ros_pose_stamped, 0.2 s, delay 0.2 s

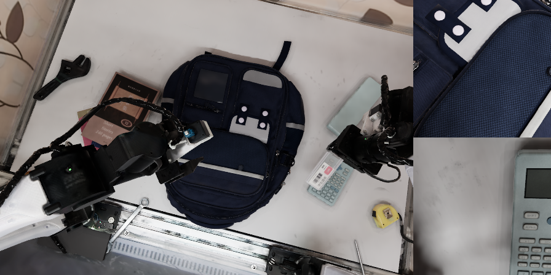R 301 -293 111, 2 11 -99, -35 -93 -11, 39. L 220 51 196, 44 -54 -72, -78 -62 -1, 65. Camera 154 1 749, 16 4 -99, 24 -97 0
right_pose: {position: {x: 0.3012, y: -0.2934, z: 0.1112}, orientation: {x: -0.982, y: 0.178, z: 0.002, w: 0.056}}
right_gripper: {position: 0.0395}
left_pose: {position: {x: 0.2202, y: 0.0510, z: 0.1964}, orientation: {x: 0.833, y: -0.405, z: 0.340, w: 0.161}}
left_gripper: {position: 0.0646}

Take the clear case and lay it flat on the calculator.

right_pose: {position: {x: 0.3019, y: -0.3337, z: 0.0789}, orientation: {x: -0.989, y: 0.137, z: 0.052, w: 0.021}}
right_gripper: {position: 0.0353}
left_pose: {position: {x: 0.2211, y: 0.0487, z: 0.1971}, orientation: {x: 0.834, y: -0.405, z: 0.338, w: 0.164}}
